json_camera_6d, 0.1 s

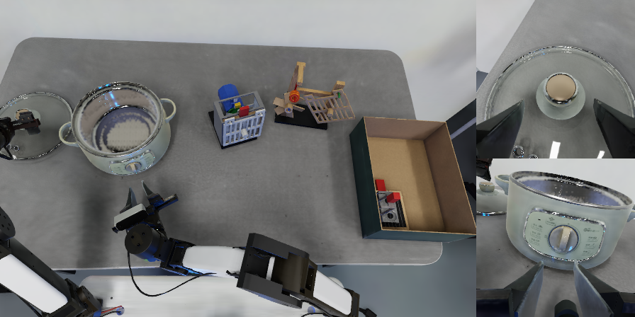R -254 78 793, -42 -72 56, 89 -44 11, 29. L -610 -103 854, -25 -40 88, 96 -22 17, 71. Camera 852, 6 -42 -90
{"right": {"position": [-0.254, 0.078, 0.793], "rotation": [-0.171, -0.542, -0.823, 0.891, -0.441, 0.105], "gripper": 0.029}, "left": {"position": [-0.610, -0.103, 0.854], "rotation": [-0.127, -0.888, -0.441, 0.960, -0.222, 0.170], "gripper": 0.071}}

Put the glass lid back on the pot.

{"right": {"position": [-0.254, 0.078, 0.793], "rotation": [-0.171, -0.541, -0.823, 0.891, -0.442, 0.105], "gripper": 0.030}, "left": {"position": [-0.609, -0.101, 0.859], "rotation": [-0.133, -0.891, -0.435, 0.960, -0.225, 0.166], "gripper": 0.070}}
